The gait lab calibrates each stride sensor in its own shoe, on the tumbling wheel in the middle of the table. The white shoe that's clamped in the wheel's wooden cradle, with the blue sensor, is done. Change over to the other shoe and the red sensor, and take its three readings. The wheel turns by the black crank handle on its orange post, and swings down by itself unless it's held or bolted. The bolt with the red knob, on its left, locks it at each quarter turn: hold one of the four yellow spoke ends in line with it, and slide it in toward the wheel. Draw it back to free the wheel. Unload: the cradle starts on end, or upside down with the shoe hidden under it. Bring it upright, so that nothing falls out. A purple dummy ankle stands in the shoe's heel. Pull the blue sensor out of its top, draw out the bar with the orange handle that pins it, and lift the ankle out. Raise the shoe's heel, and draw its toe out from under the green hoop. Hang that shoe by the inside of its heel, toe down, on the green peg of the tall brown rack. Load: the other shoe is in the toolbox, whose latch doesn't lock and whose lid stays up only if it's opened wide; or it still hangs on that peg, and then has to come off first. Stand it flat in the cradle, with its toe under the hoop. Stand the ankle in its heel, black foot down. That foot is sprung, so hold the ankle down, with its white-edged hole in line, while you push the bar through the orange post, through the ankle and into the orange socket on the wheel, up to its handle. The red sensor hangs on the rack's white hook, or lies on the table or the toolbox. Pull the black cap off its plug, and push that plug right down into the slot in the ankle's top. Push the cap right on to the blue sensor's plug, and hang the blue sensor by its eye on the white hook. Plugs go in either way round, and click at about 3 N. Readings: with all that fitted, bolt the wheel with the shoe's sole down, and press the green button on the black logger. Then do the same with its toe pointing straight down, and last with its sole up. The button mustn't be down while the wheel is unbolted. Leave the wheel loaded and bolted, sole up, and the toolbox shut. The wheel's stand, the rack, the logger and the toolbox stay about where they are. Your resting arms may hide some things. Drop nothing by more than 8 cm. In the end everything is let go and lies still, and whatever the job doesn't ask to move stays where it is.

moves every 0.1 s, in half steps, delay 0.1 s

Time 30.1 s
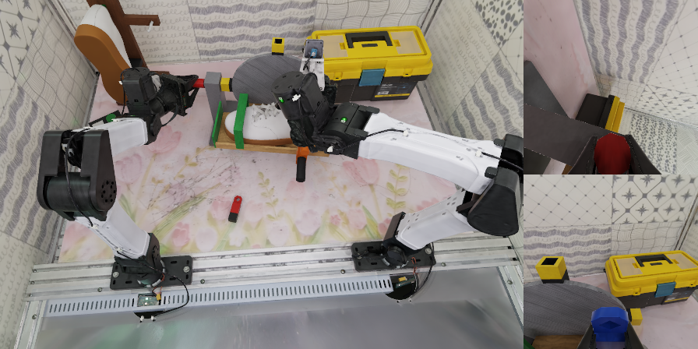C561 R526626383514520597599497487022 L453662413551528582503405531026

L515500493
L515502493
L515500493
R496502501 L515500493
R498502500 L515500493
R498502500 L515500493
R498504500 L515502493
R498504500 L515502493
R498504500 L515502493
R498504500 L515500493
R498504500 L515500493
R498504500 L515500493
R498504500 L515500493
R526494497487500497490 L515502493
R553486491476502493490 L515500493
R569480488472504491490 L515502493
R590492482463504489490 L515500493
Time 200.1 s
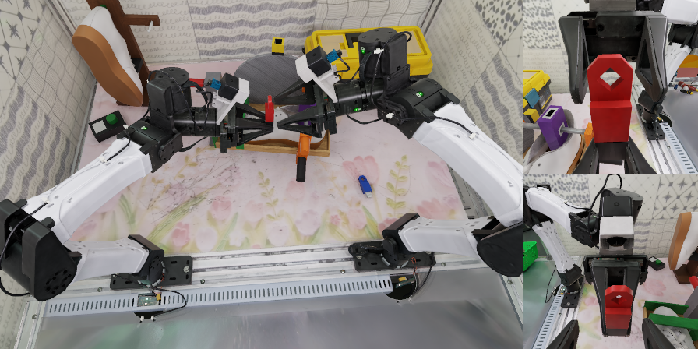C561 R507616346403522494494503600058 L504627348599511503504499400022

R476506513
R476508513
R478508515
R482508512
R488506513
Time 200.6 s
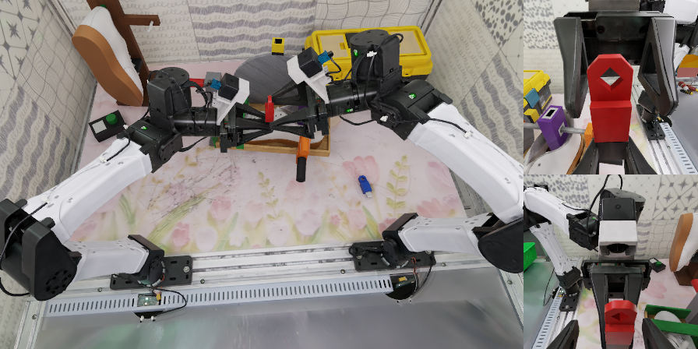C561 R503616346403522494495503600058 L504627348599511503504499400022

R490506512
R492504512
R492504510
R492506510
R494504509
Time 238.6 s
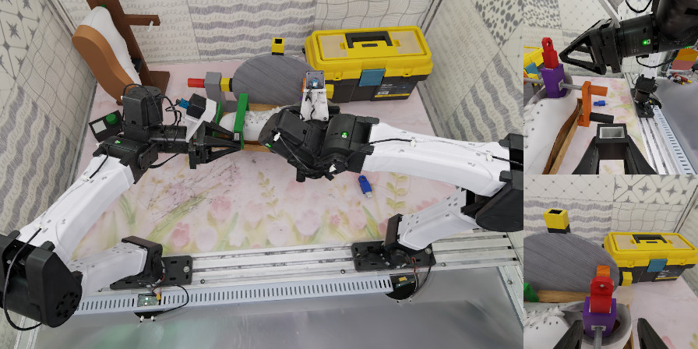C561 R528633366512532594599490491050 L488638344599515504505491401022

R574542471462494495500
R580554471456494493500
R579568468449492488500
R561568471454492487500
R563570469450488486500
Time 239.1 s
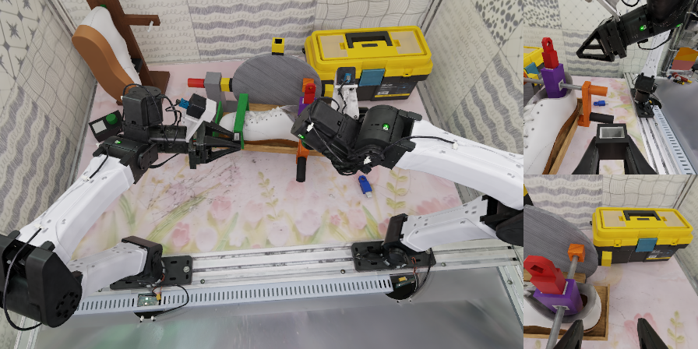C561 R542636363511550586599490493050 L488638344599515504505491401022

R567574466444486487500
R575580466438486486500
R570580461434482489500
R559584459431478492500
R550586457429476492500
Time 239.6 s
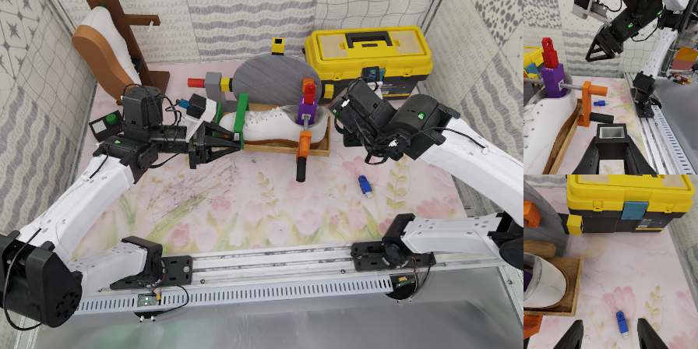C561 R557644361513571569599486496050 L488638344599515504505491401022

R540586457430474496505
R534586456431474500505
R526588458429476502500
R520590459429476504500
R512592459430478506500
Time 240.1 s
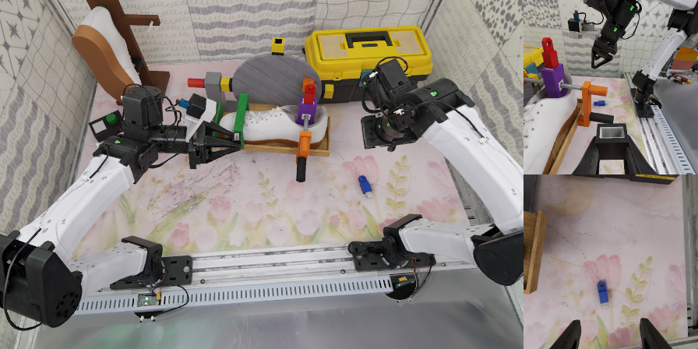C561 R569656359513591540599484505054 L488638344599515504505491401022

R510592457433480510500
R505596456433482512500
R501600457433486514500
R494602458440488514500
R488594460446492515500
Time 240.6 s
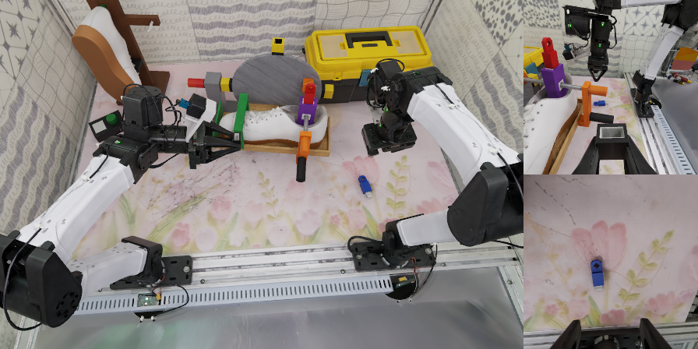C561 R574673358511599504598488515054 L488638344599515504505491401022

R484580462456494513500
R483556469468496513500
R485546468478498511500
R489540466482500510500
R491540465484500509500
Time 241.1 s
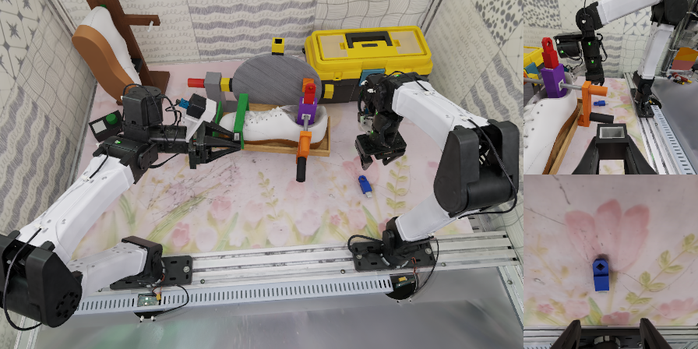C561 R573685357509599487598494519054 L488638344599515504505491401022

R491538465484502509500
R491534467483502508500
R491530467483500508500
R491530467483500508500
R491528465483500508500
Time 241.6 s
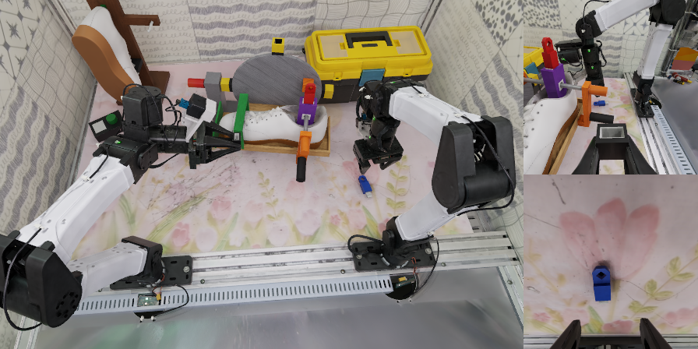C561 R573690356508599485598495519054 L488638344599515504505491401022

R490526463483502508500
R493520465483502508500
R492516463485502507500
R492512463485502507500
R492510463485500507500
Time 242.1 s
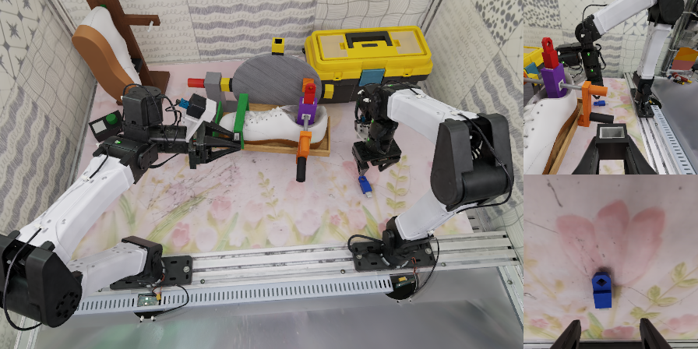C561 R573693357508599485598495519054 L488638344599515504505491401022

R492508463483500508500
R492508463483500508500
R493506467485500505500
R496504472488500502500
R498500482492500502500
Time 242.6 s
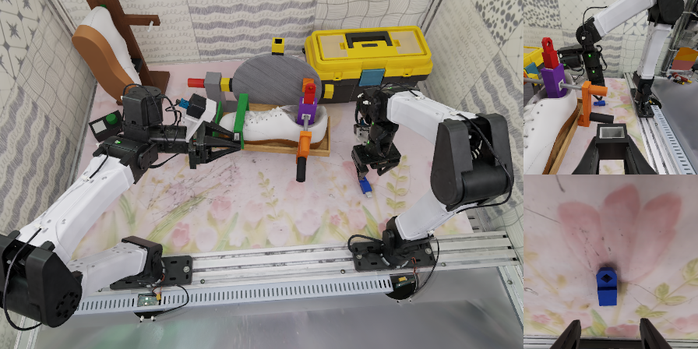C561 R572694354505598481598498519054 L488638344599515504505491401022

R500500490
hold
hold
hold
hold
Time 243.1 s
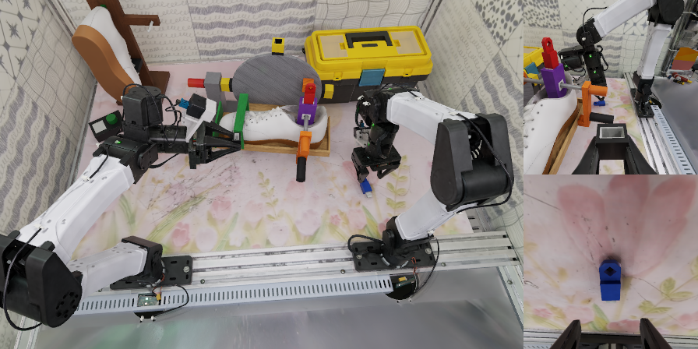C561 R572694352505597478598500519054 L488638344599515504505491401022

R500520500
R502536498500498498500
R500538500
R500534508
R499530516508498500500
R499530516508498500500
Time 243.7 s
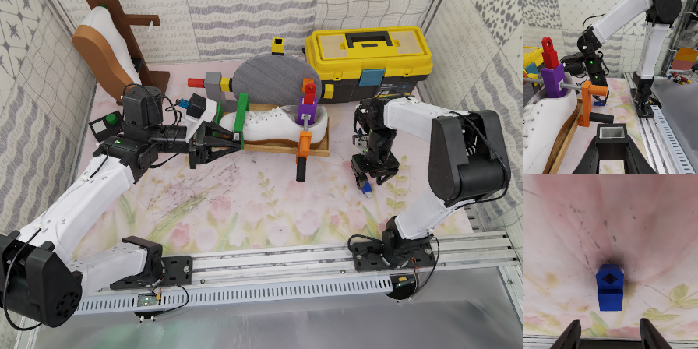C561 R572699349505596474598500520054 L488638344599515504505491401022

R499522515506498501500
R499518515506500501500
R499518515508500500500
R500520510506500499500
R500522510
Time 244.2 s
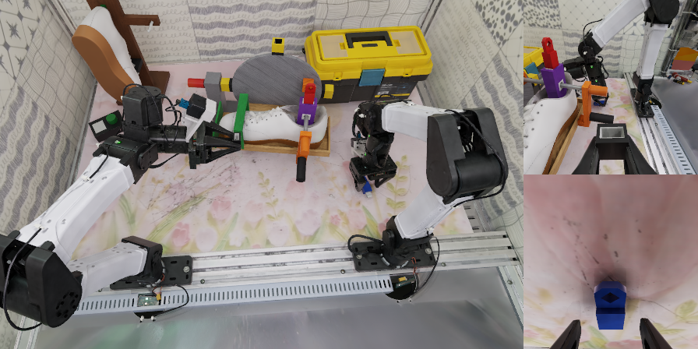C561 R572703349505597475598500520054 L488638344599515504505491401022

R498520511
R498514513506500501500
R500508512506500501500
R500504512506500501500
R498504511
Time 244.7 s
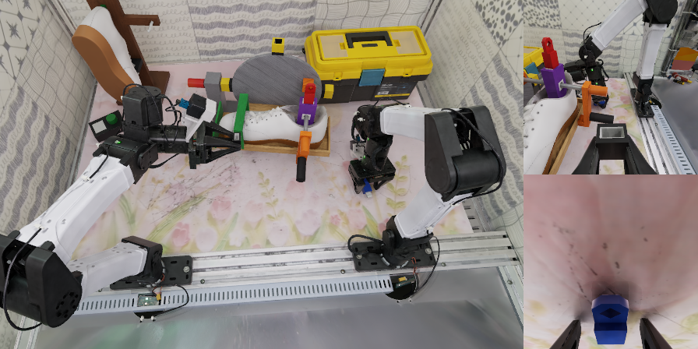C561 R572706349505597475598500520054 L488638344599515504505491401022

R500504510
R500502510
R500502508
R499502506
hold
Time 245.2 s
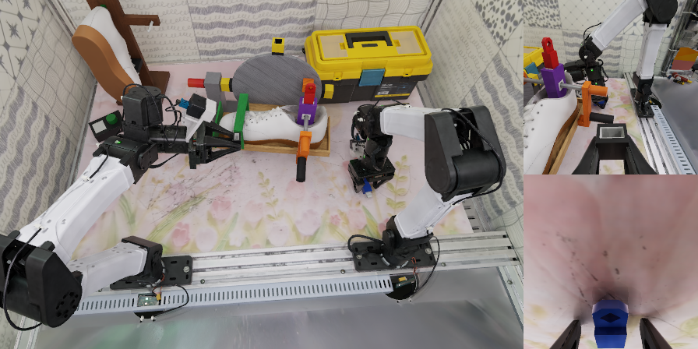C561 R572706350505597477598500520054 L488638344599515504505491401022

hold
hold
hold
hold
R502500500500500498460
R502500500500500498460
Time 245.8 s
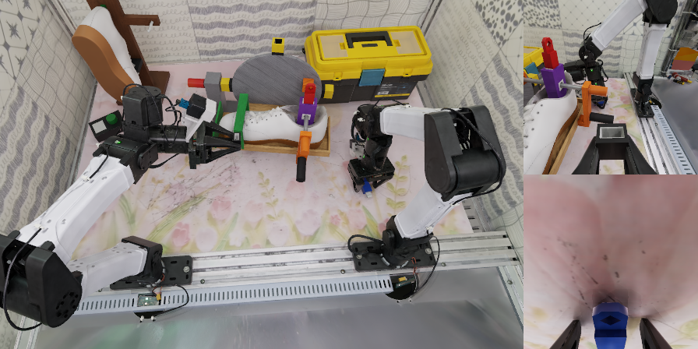C561 R572707351505597477598500520045 L488638344599515504505491401022

R500500500500500498465
R500498500500500500479
R500498500500500500480
R500498500500502500480
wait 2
R498470502
R499440506
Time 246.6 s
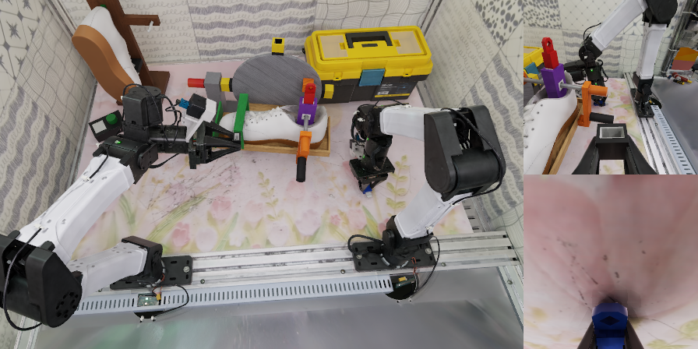C561 R572706351505597477598500520022 L488638344599515504505491401022

R498414511502500502490
R498402513514494509490
R498402502520490518490
R497410495523484524490
R489416496527478531490
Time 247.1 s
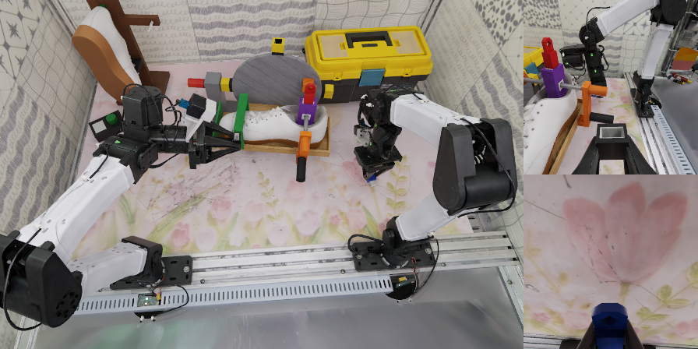C561 R572693353501599485598502522022 L488638344599515504505491401022

R480418500530474535490
R472418504532472536490
R465414507534468536490
R457412509536468536490
R453410508536466538490
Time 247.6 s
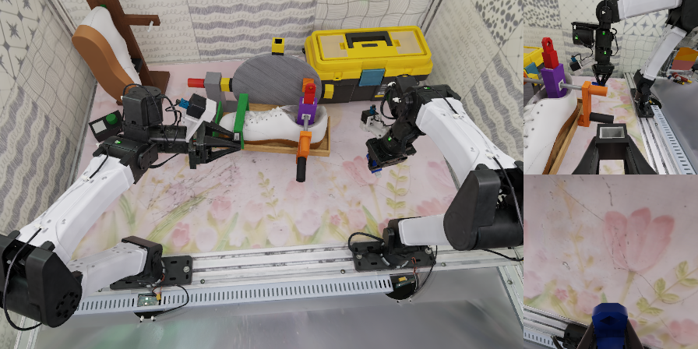C561 R571680353486599500593513533022 L488638344599515504505491401022

R448408506536466538490
R444406507536466538490
R440404506536464538490
R436404505537464539490
R431402504537462539490
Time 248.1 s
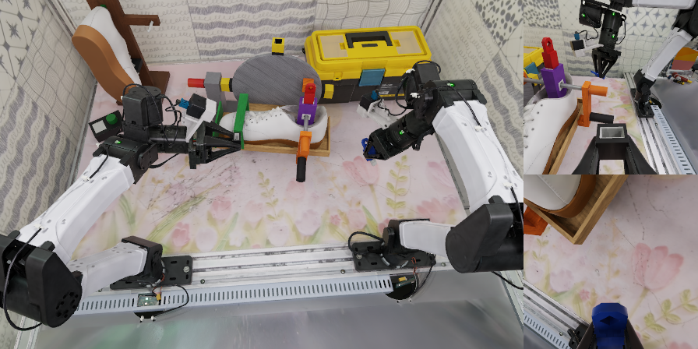C561 R562663354464592515581523554022 L488638344599515504505491401022

R429400500537462539490
R424398499539462539490
R440422498531470530490
R438422496531470530490
R434418497531470532490
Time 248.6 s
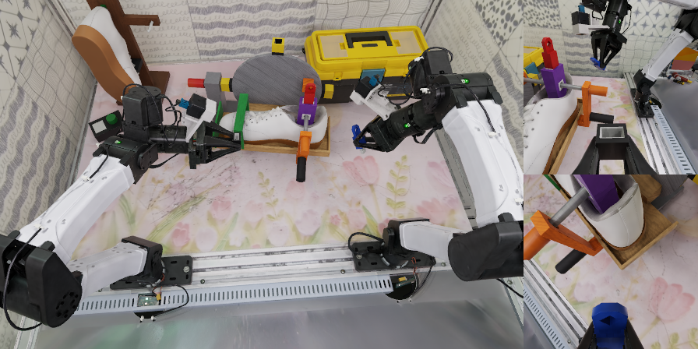C561 R553650353445581520565526571022 L488638344599515504505491401022

R443426499528474529490
R437418501533472530490
R433412499535470534490
R441420500533472530490
R437414501533472532490
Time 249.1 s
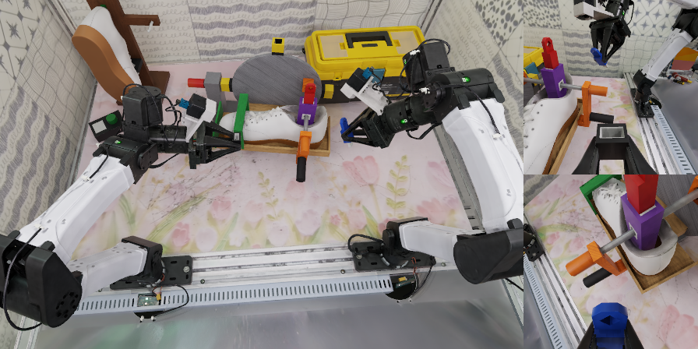C561 R543641352433572518551527582022 L488638344599515504505491401022

R431410500533470534490
R438418498531472530490
R434416499531472534490 L521496504504502499490
R428414498530472535490 L541492510507502496490
R436422499527474531490 L541492512507500496490
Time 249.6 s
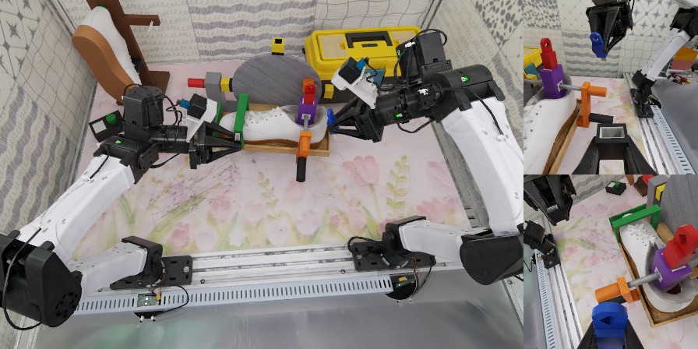C561 R534632351422560515534522591022 L489637344599515502504492400022

R432416497530472535490 L543490522509496494490
R428410498530472537490 L548488525509494494490
R438418494527474533490 L540494525507492494490
R434414495528472535490 L544492524507492494490
R429410492530470539490 L546488527511492492490
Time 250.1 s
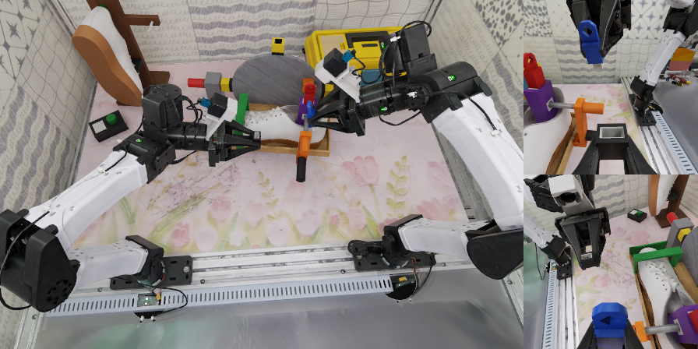C561 R522624350413548508517516597022 L499636344599512500500496400022

R437418490528474535490 L540492527509492492490
R435420491528474535490 L527492521505492495490
R437426492525476534490 L508486519505492495490
R445436493522478530490 L503488514505494497490
R454458495519486525490 L500492512504494497490
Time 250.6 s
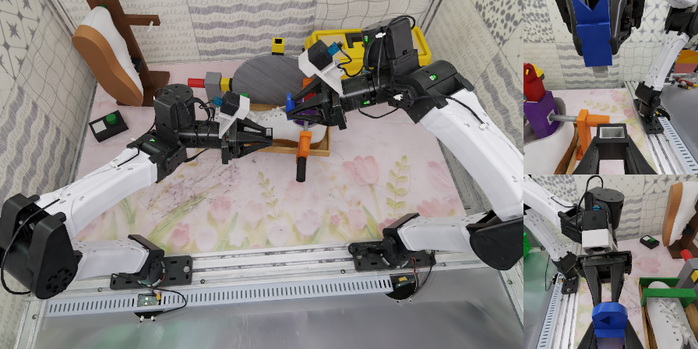C561 R511617349407536499502509600022 L504636346600510501501499400022

R464474495516490519490 L502494512504494497490
R468486492513492516490 L502492512504494497490
R477484497513496514490 L502496508
R480484500513498512490 L501498506
R482484500513500512490 L501502504
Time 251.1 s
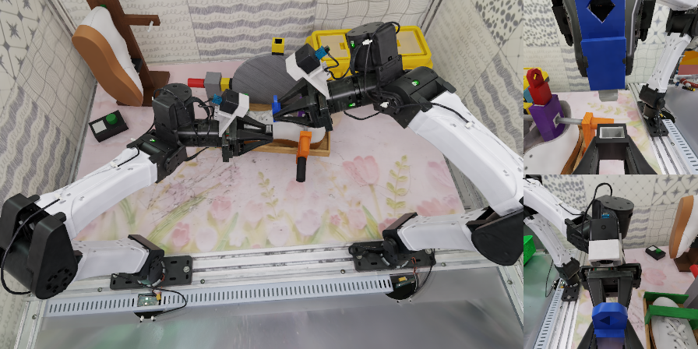C561 R505618348405531495497506600022 L504635347600508503503500400022

R482486500510500510490
R482488500510500510490
R484486501512500510490
R482488500512498510490
R486484501510498510490
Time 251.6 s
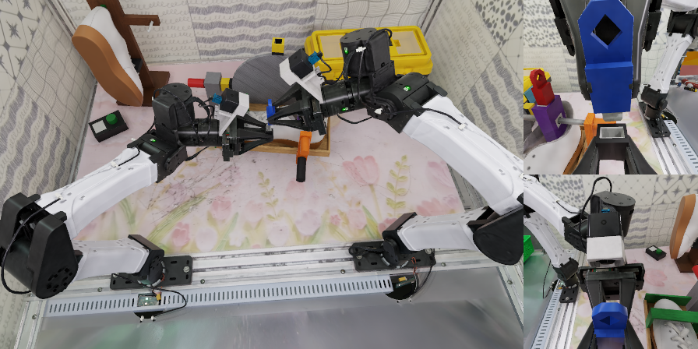C561 R503620347405531495497506600022 L504634348600508504504501400022

R488480500510498510490
R490478502510500510490
R492480502510500510490
R494480499510498508490
R494478499510498508490
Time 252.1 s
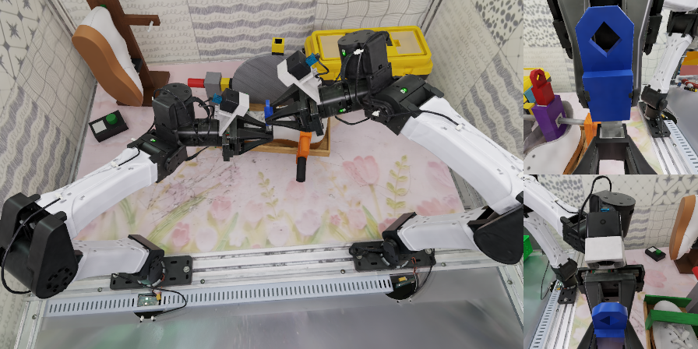C561 R502621348405530495497505600022 L504635348600508504504501400022

R496478499510498508490
R496482499507498507490
R498486498505500505490
R500490498
R502494498
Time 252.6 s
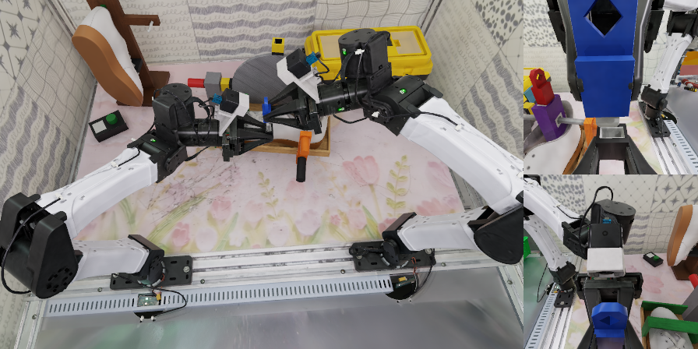C561 R501619348404527496496502600022 L504635348600508504504500400022

R504498497
R504498497
hold
hold
R500504502
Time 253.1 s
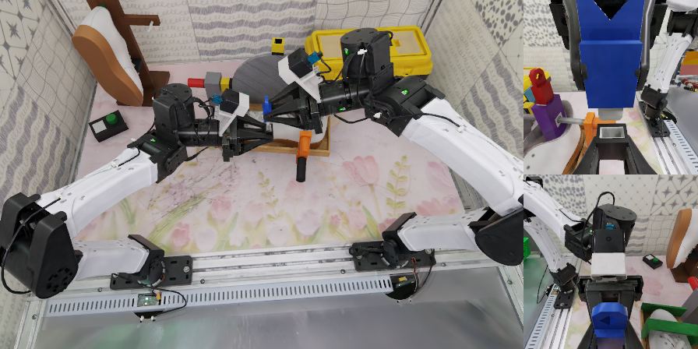C561 R501618347404526496496501600022 L504635348600508504504500400022

R500504502
R500504502
R500504502
R500504502
R500504502
R500504500
R500504500
R500504500
R500504500
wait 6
R502506502
R502510502498500498490
R504512501
R504510499498500498490
R504506499
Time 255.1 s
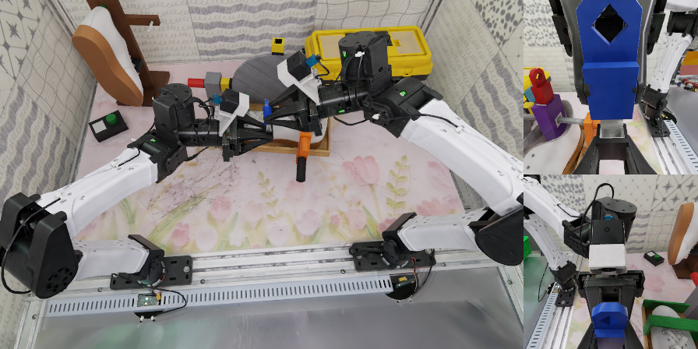C561 R501620347404528496496503600022 L504635348600508504504500400022

hold
R502502500
R502506500500500500490
R502510502500500498490
R502506502
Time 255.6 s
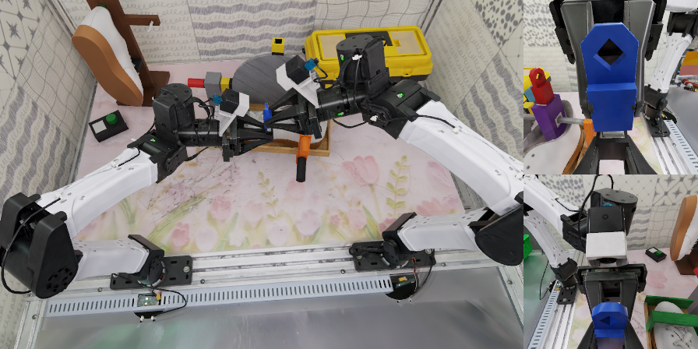C561 R501622347404529495496505600022 L504635348600508504504500400022

R502504502
hold
hold
R500496502
R500496502
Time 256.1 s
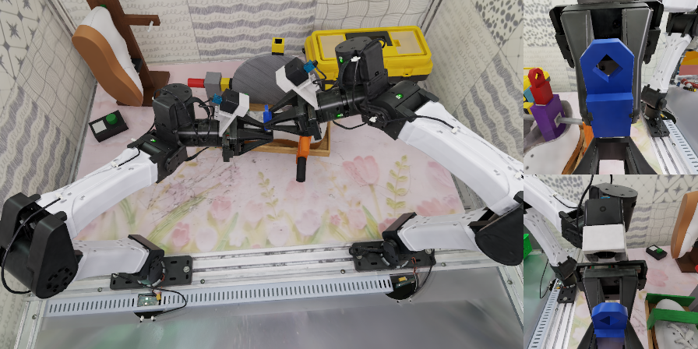C561 R501624347405530495497505600022 L504635348600508504504500400022

R500494502
R500496502
R500496500
R500496500
R500496500
R500496500
R500496500
R500496500
R500496500
R500496500
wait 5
R502512500496502499490
R504526501494502499490
R504538501491502498490 L500494500502500500490
R504542501489504496490 L500488500505502497490
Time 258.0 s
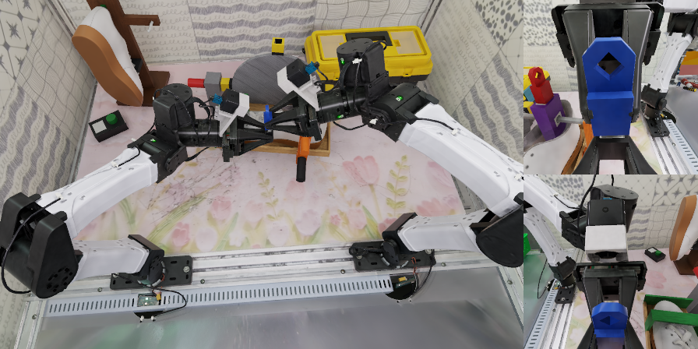C561 R502624347404529496496503600022 L504635348600509504504500400022

R504540501489504494490 L500480498507502494490
R504536501487504495490 L500476498509502494490
R502542502484504491490 L501472496511502494490
R502546502483504489490 L501468496513502491490
R504552501482504489490 L499464496514502491490
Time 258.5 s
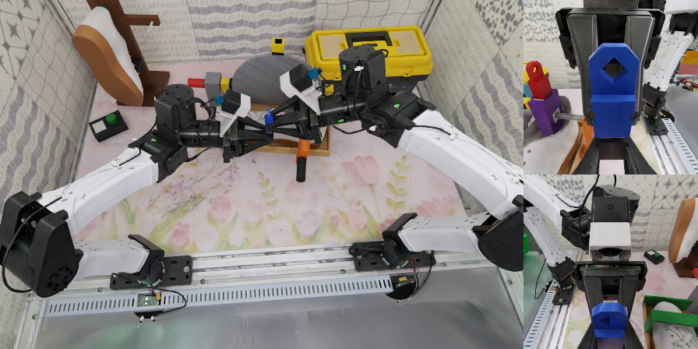C561 R502626347403526496496502600022 L504636348599510504504498400022

R504554501482506489490 L500460498516502491490
R504552501483506489490 L500458498518502490490
R504550501483506487490 L500456498518502490490
R505548503481504486490 L500458498518502490490
R505550503480504484490 L500456498516502489490
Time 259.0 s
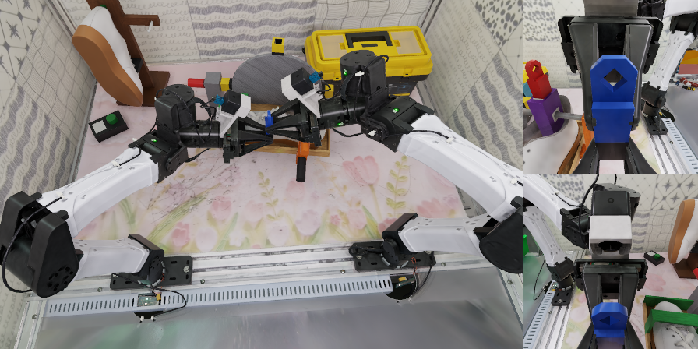C561 R502627347403524496497502600022 L504637348599510504504498400022

R505548503480504484490 L499456496516502489490
R503550504480506484490 L499456496516502489490
R503550504480506484490 L499458496516502491490
R503548504480506484490 L500458498516502491490
R502546502483504485490 L500458498516502491490
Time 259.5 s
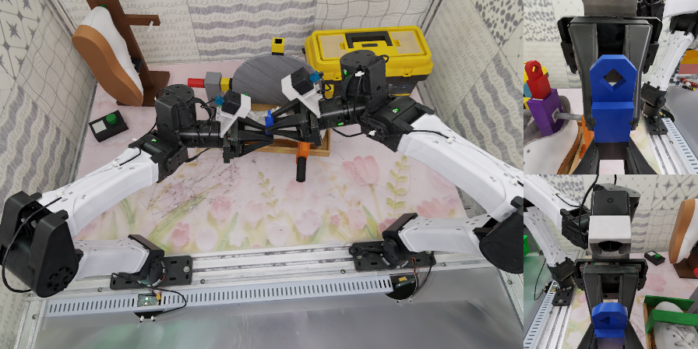C561 R502627347403524496496502600022 L504637348599510504504498400022

R502544502483504485490 L499460496516502491490
R502530502490502492490 L500480498507502494490
R500516500498500498490 L500502500500500500490
R500516500498500498514
R500520500 L500506500
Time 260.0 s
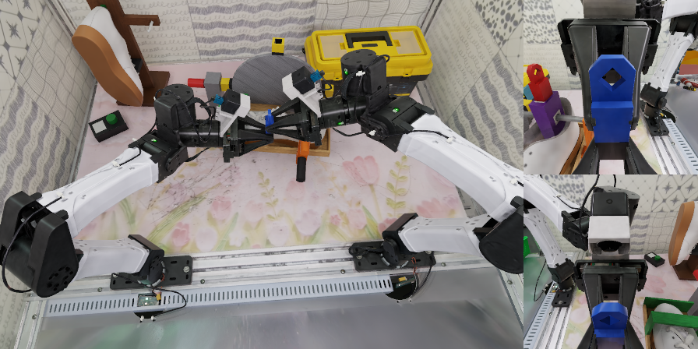C561 R502627347403523496496501600022 L505636348599509504504499400022

R500520500495502495524 L500506500
R500506498500500498513 L500524500489500506490
R499506496500500498507 L500524502489498506490
R499506496 L501526504489498508490
R499506496 L501526504487498509490
